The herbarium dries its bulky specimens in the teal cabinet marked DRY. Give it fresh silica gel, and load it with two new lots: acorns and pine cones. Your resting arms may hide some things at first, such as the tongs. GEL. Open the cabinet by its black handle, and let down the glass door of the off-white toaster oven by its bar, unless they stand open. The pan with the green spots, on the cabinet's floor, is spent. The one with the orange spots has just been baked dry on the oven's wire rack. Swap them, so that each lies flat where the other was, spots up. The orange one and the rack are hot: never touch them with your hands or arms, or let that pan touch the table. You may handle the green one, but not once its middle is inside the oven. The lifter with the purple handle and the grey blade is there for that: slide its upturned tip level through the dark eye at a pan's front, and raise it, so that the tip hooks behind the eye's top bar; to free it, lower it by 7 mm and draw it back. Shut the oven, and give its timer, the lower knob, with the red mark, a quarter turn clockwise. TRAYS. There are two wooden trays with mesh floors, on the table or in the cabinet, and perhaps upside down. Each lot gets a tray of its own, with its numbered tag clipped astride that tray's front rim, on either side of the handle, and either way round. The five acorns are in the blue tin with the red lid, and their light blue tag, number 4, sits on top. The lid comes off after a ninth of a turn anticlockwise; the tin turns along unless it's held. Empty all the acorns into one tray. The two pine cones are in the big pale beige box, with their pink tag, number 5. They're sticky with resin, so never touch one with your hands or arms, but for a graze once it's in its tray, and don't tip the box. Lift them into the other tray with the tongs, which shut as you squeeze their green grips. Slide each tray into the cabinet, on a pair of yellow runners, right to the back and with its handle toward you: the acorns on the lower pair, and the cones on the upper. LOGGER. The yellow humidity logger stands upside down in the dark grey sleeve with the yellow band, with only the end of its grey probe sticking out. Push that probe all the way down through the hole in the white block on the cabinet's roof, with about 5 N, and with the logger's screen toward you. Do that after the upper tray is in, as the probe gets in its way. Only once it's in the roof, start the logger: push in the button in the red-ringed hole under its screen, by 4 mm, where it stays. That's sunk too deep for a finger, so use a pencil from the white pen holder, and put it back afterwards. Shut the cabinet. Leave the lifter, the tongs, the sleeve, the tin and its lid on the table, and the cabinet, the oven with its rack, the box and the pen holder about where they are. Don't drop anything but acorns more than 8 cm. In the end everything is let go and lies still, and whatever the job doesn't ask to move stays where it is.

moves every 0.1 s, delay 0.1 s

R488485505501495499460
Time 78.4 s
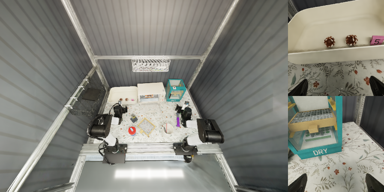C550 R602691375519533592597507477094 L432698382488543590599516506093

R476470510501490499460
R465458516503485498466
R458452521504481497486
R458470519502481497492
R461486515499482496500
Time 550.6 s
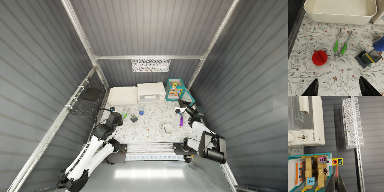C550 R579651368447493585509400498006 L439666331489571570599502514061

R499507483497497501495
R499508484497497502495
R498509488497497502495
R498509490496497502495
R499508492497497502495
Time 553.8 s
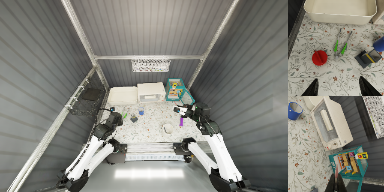C550 R566638344460546579534427559006 L439666331489571570599502514061

R498504485473514505495
R497504484474514506495
R497503484474514506495
R496504483475513506495
R495504482475513506495
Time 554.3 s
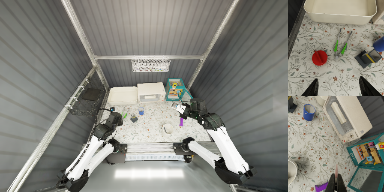C550 R563639338465570563548456575006 L439666331489571570599502514061

R494505481475512506495
R492504481475511506495
R492505481475511506495
R490505480475510506495
R489505479476509507495
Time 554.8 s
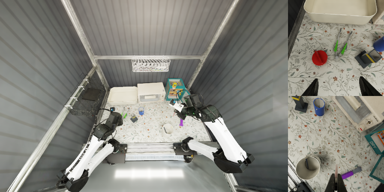C550 R560643333469585543561484577006 L439666331489571570599502514061

R489503480479508507495
R489502483482506507495
R491500487488503505495
R491498489490502505495
R491498490490502505495
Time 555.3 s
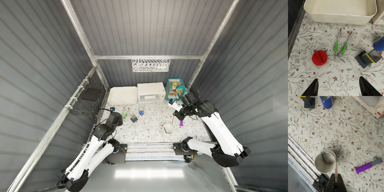C550 R558645328468591527569503572006 L439666331489571570599502514061

R490498490489502505495
R489499490489502505495
R490498491491501504495
R492497493495500504495
R494495495497499503495
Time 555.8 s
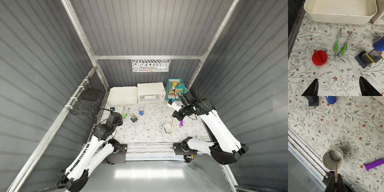C550 R557647326466592519572513568006 L439666331489571570599502514061

R495495497499498503495
R495495497500497502495
R495495498500497502495
R496496499
R497498499
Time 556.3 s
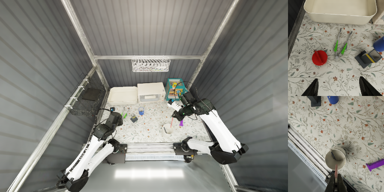C550 R556646325464592517572516568006 L439666331489571570599502514061

hold
hold
hold
hold
hold
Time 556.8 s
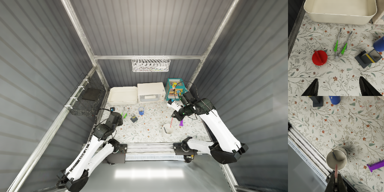C550 R555646325463592516571517568006 L439666331489571570599502514061

R501511500
R501523500
R501534500
R500535502
R499531505503501502495
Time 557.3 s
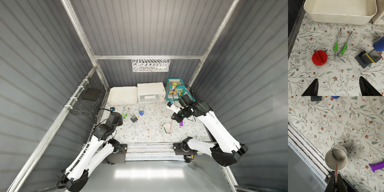C550 R556653324465593513571517569006 L439666331489571570599502514061

R498529507504502502495
R498529507504502502495
R498529507504502502495
R498528507504502502495
R498524507503502502495
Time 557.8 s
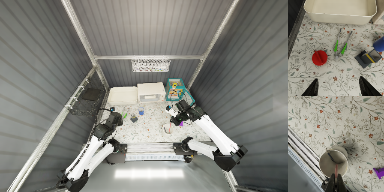C550 R556666323465593513570517569006 L439666331489571570599502514061

R499519507503502502495
R499512507503502502495
R499510505503502501495
R499510504503501501495
R501512503
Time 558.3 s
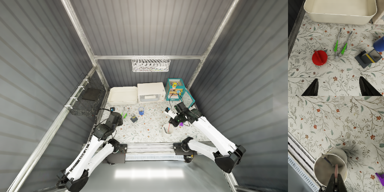C550 R555672324464592515570517569006 L439666331489571570599502514061

R501512502
R501512502
R501511503
R501510503
R501507503
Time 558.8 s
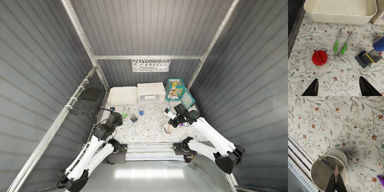C550 R555676324464592515570516569006 L439666331489571570599502514061

R501504502
R502503502
R502503501
R502503501
R502502501
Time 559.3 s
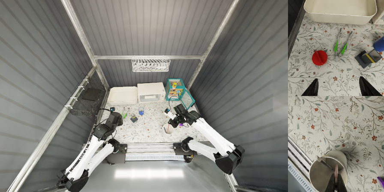C550 R555677325463592516570516569006 L439666331489571570599502514061

R502502501
hold
hold
hold
R501500501500501500521
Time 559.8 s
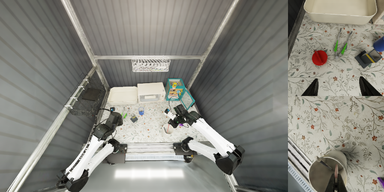C550 R555678325463591516570516569006 L439666331489571570599502514061

R501500501500501500521
R501500501500501500516
hold
hold
hold
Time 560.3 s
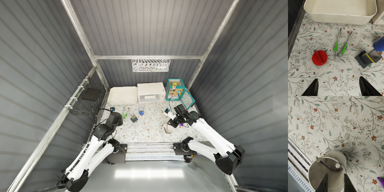C550 R555678325463591517571516569025 L439666331489571570599502514061

R504491498
R508482496
R511473494
R511467492
R507477491499497500500
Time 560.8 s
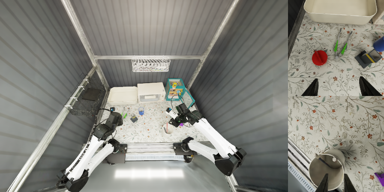C550 R558673325464591519573515567025 L439666331489571570599502514061

R503488490498496500500
R500496491497496500500
R498497494498496500500
R497496496499496501500
R497495497499497501500
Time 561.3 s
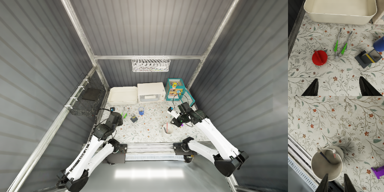C550 R560670324465592518573515567025 L439666331489571570599502514061

R497495497499497501500
R497497498
R498499499
hold
hold
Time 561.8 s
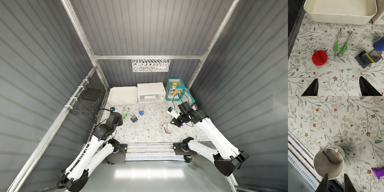C550 R560669323464592516571516568025 L439666331489571570599502514061

hold
hold
R510502502503504504500
R520504503505508507500
R524508516508512510500
R518511527510511511500
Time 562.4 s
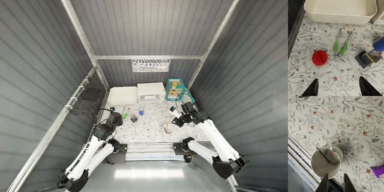C550 R565669324461589524577517562025 L439666331489571570599502514061

R508510529509507510500
R508508534511506510500
R512506538513507510500
R514506538513508509500
R518505538514508508500
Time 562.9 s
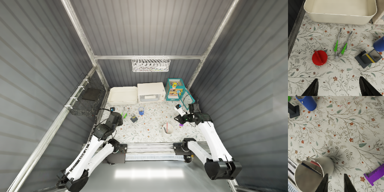C550 R571673334456582537583521552025 L439666331489571570599502514061

R520504538515508507500
R522504537515508507500
R526503535516508506500
R529502534517508505500
R531501532518508504500
